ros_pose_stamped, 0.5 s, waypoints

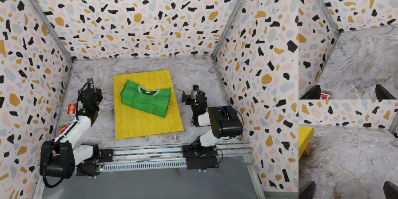R 358 -300 93, 96 -2 -27, 0 -100 6, 95. L 353 330 176, 87 34 -35, 24 -92 -30, 77. Camera -172 8 960, 49 -3 -87, -6 -100 1
right_pose: {position: {x: 0.3581, y: -0.2996, z: 0.0925}, orientation: {x: 0.796, y: 0.016, z: 0.604, w: 0.023}}
right_gripper: {position: 0.0950}
left_pose: {position: {x: 0.3526, y: 0.3303, z: 0.1760}, orientation: {x: -0.820, y: -0.019, z: -0.537, w: 0.196}}
left_gripper: {position: 0.0772}

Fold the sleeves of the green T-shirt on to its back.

left_pose: {position: {x: 0.3594, y: 0.2764, z: 0.2097}, orientation: {x: -0.870, y: 0.186, z: -0.408, w: 0.204}}
left_gripper: {position: 0.0633}
